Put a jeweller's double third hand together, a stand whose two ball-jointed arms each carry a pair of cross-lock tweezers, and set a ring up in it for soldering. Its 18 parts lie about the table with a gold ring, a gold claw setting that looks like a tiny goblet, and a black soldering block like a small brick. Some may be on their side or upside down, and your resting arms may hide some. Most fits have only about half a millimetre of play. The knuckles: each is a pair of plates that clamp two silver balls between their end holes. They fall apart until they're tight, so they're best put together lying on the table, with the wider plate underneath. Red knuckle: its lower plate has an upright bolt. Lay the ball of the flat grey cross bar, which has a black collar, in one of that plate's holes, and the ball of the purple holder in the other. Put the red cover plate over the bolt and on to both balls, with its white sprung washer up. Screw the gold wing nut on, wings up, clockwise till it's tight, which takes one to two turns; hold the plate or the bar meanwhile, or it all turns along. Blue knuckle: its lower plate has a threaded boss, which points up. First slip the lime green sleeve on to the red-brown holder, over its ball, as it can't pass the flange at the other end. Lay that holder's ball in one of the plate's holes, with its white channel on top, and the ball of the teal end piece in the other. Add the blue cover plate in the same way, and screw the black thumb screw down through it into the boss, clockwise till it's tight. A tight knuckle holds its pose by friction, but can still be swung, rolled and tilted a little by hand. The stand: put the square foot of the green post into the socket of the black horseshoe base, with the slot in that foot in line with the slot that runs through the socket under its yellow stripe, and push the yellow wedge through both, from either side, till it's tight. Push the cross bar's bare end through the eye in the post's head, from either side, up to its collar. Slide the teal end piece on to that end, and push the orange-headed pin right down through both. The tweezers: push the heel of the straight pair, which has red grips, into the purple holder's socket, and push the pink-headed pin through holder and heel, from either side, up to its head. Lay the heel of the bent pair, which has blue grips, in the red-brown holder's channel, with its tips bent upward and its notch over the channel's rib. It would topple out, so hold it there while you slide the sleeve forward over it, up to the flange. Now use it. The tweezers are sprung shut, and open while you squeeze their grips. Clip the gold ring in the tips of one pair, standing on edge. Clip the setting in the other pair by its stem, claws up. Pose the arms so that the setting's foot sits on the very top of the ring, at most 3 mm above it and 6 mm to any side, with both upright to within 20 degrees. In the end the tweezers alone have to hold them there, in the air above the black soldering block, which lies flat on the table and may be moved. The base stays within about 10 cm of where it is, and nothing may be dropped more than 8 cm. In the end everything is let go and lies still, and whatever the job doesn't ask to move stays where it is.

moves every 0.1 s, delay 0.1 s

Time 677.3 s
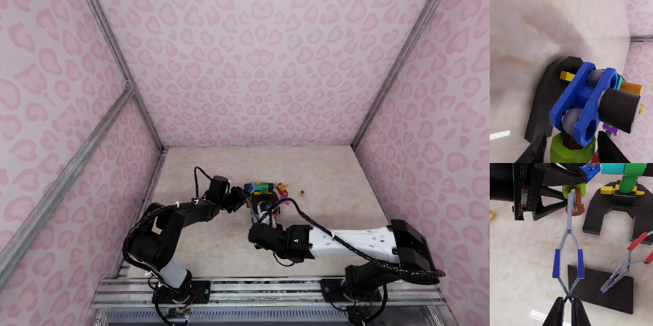C549 R512684332469572562595517527011 L501696372569557545552418524047

hold
L499502499
L499502499
hold
L500501499499501501460
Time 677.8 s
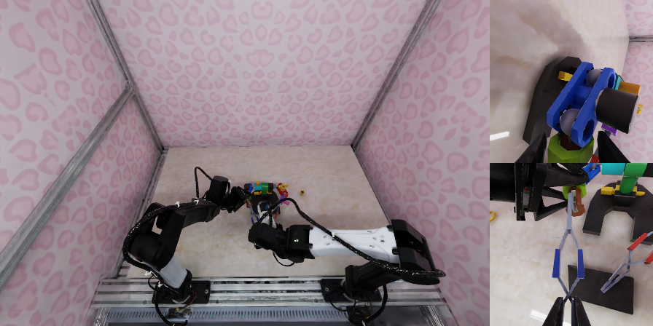C549 R512684332469572562595517527011 L502696372569557545552418524047

L500501499499500501460
L500501500499500501466
L500500500499500501466
L500500500499501500466
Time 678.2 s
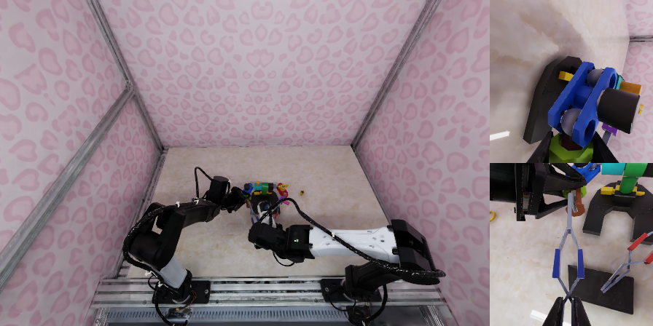C549 R512684332469572562595517527011 L502696372569557545552418524034

hold
hold
hold
hold
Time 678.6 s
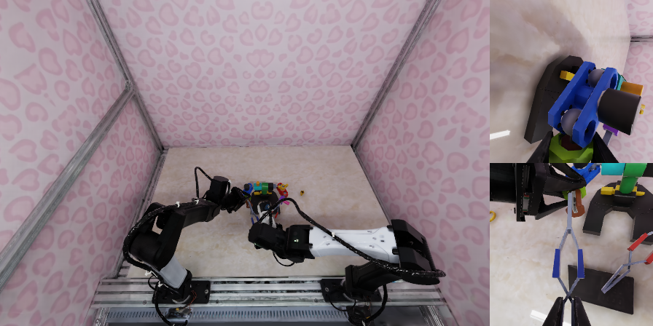C549 R512684332469572562595517527011 L502696372569557545552418525034

hold
hold
hold
R500502503501499501491
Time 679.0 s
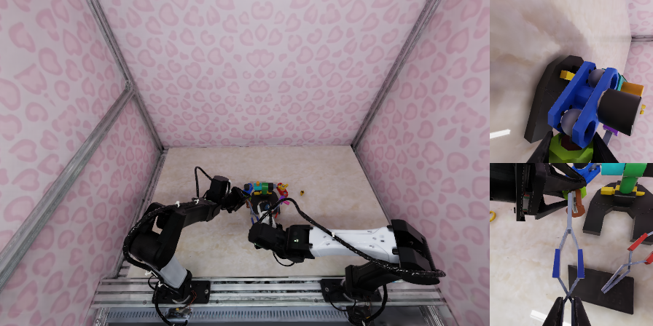C549 R512684332469572562595517527011 L502696372569558544552419525034

R500503505
R501506507502498501491
R504510508502497499491
R506514509503497498491
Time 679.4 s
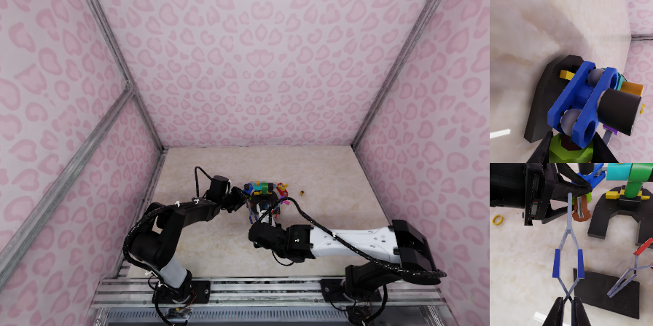C549 R511683333466570563594520529011 L502696372569558544552418525034

R506512508502497497491
R504510505501498498491
R503508503
R504508502
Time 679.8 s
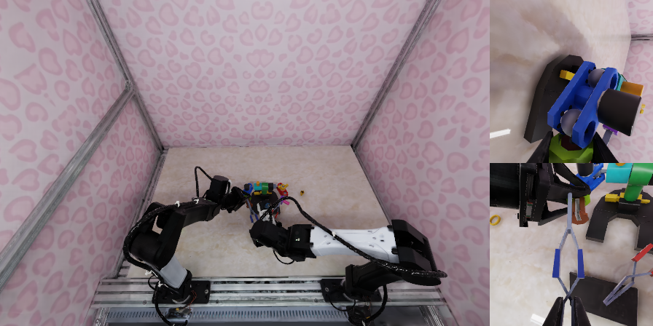C549 R511684334465569563593519530011 L502696372569558544552418525034

R504508502
R504508502
R503506501
R502504501
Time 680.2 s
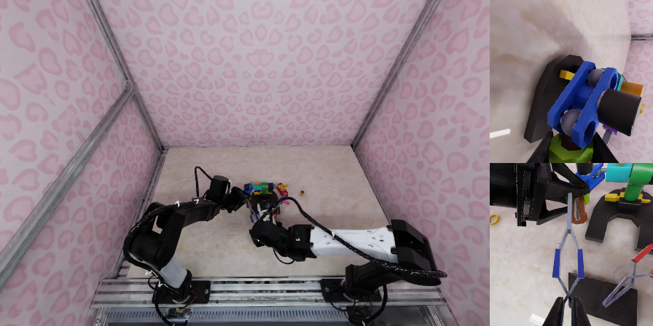C549 R512685335465569563593519531011 L502696372569557544552418525034

R502503500
R502503500
R502503500
hold
